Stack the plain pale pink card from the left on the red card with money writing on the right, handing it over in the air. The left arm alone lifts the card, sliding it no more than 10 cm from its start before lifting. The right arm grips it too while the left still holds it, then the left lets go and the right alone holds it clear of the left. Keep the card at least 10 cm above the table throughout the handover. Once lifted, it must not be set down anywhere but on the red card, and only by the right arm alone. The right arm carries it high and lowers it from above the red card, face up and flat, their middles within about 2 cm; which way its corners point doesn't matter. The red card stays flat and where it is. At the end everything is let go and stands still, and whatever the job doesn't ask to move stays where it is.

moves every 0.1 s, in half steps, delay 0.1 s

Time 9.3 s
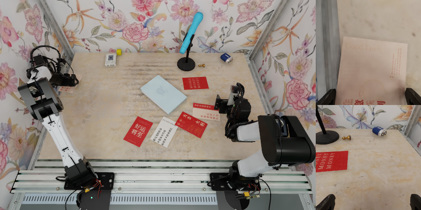C558 R588687381515532594599493487092 L376707418510585552599494491092

L502492480493500495500
L500492480495498494500
L498492482496498496500
L497492486
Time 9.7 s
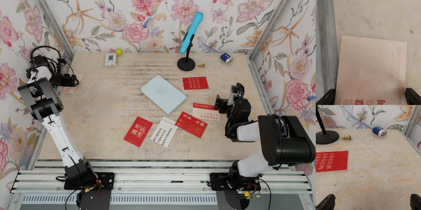C558 R588687381515532594599493487092 L377708417512586550599492490092

L497492488
L495492490
L493492495
L492490499
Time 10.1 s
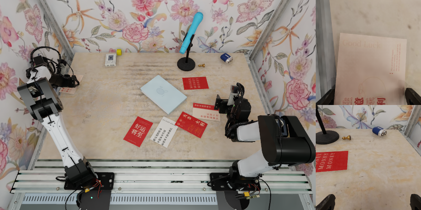C558 R588687381515532594599493487092 L377708415513587548599490491092

L490490503
L490490505
L490490505
L490490505
L490490505
L490490505
L490490505
L494498503
L498502500
L500506500
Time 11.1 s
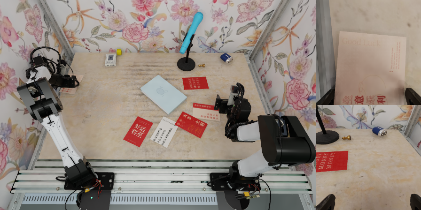C558 R588687381515532594599493487092 L377708414513587548599490491092

L500510502
L503516506
L505516506500502502500
L504514504498504504500
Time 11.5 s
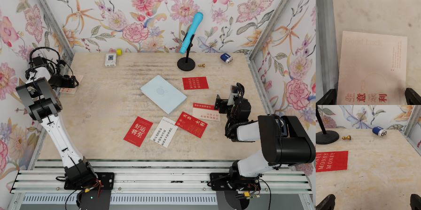C558 R588687381515532594599493487092 L377707414512586550599492491092

L506514503497506506500
L509512505495506511500
L509510505493510513500
L511506507491512515500
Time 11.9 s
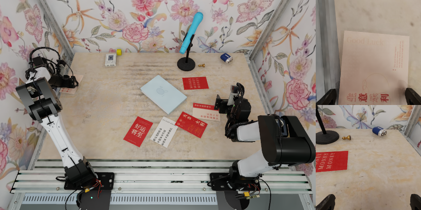C558 R588687381515532594599493487092 L376707414511586549599493491092

L515506509490512517500
L517508508492512517500
L523512510493512511500
L529514511493510507500
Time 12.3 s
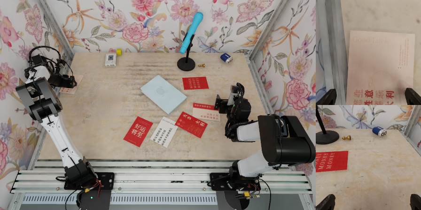C558 R588687381515532594599493487092 L374707413505588547599500490092

L533512513494510505500
L533512513494510503500
L535514512496510500500
L533514511496510500500
